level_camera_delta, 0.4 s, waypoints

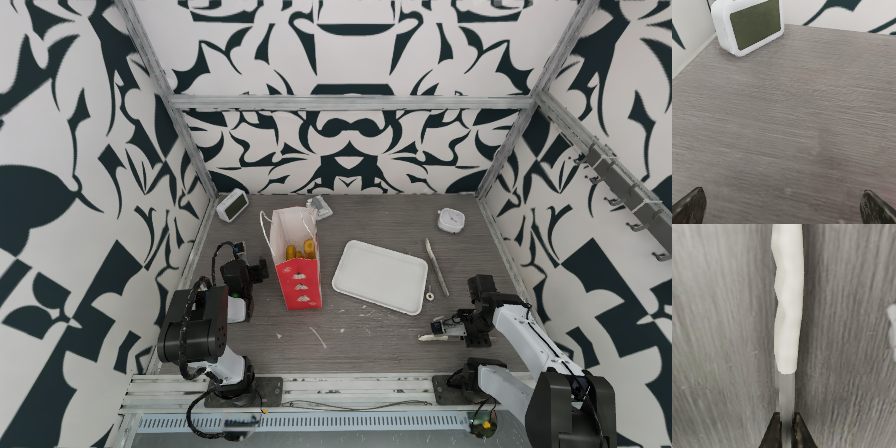R 382 857 269, 0 100 3, 0 -3 100, 7. L -292 822 501, -18 42 89, 98 0 20, 92. Camera 882, 1 78 63, 100 -1 0

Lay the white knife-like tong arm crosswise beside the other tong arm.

R500509494497499500518 L500500500
